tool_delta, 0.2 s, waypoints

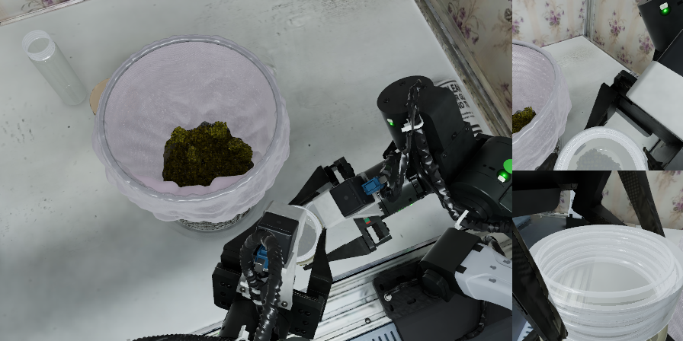R 53 556 116, -85 30 -43, -46 -6 88, 61. L 40 499 105, 35 37 86, 94 -11 -33, 57. Camera 835, 0 94 33, 100 0 0

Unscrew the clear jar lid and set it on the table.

R501502499499500500460 L498498499508498500459
